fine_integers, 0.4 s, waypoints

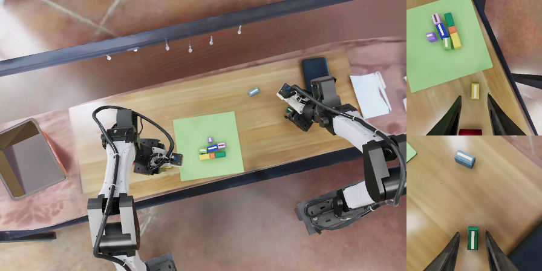R 323 -287 14, 41 27 -87, 56 -83 1, 40. L 305 138 44, -24 -43 -87, -87 49 0, 41. Camera 79 91 1304, 20 -7 -98, -35 -94 0
32332,-28683,1442,-27785,-8541,-7332,4027,30482,13776,4405,13466,-23167,3547,4143

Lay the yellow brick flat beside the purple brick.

31950,-28642,555,-27806,-8475,-6914,3981,29770,13737,1534,13228,-22984,3412,4026
